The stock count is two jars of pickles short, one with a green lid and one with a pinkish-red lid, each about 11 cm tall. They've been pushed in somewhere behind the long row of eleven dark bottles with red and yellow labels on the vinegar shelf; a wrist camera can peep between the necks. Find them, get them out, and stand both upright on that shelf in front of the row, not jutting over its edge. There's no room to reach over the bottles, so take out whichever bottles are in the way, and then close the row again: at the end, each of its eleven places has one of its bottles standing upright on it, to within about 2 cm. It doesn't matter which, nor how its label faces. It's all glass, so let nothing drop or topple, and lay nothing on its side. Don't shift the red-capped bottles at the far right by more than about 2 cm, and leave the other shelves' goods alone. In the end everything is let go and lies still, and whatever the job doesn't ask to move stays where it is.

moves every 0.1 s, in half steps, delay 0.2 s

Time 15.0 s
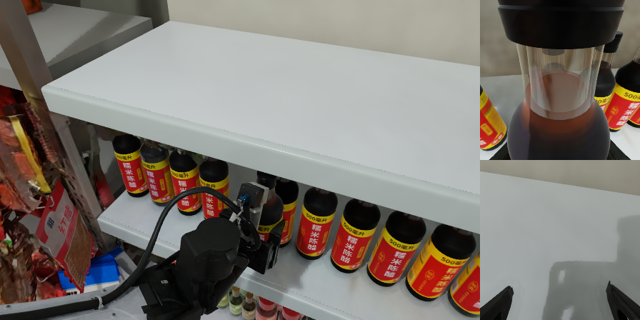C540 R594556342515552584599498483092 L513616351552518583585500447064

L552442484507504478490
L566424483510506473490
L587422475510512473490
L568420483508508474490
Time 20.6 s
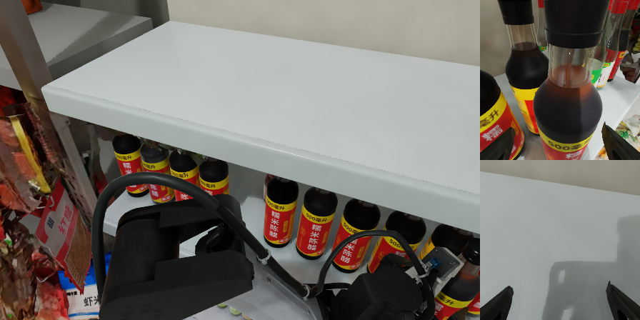C540 R594556342515552584599498483092 L579624321588521544545500410086

L416508508499486506500
L416510521499480504489
L413514532497476505489
L404518540497472505494
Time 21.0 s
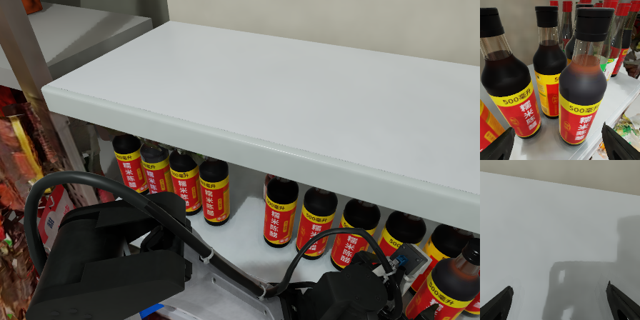C540 R594556342515552584599498483092 L567621322586521547548501412083

L424514535496476501500
L424516537496474501500
L416520539497472503500
L404520548497468503500
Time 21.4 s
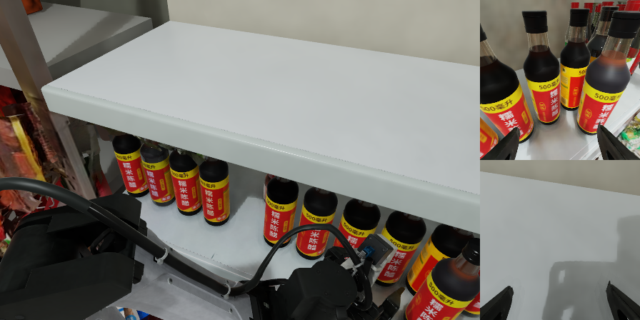C540 R594556342515552584599498483092 L556620326580522556557501418075

L424516537498474502500
L424518535498472502500
L416522537498470502500
L404522546498466502500
